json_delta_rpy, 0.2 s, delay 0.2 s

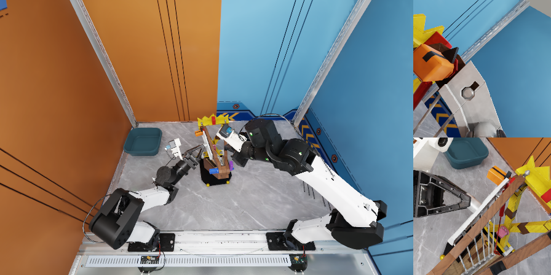R 247 -21 371, 56 58 -59, 81 -53 25, 0. L 307 79 295, 61 -70 38, -67 -21 71, 17. Camera -129 51 876, 64 1 -76, 0 -100 -1

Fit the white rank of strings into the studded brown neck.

{"left": {"position": {"x": 0.1, "y": -3.7, "z": 1.6}, "grip": 0.00}}
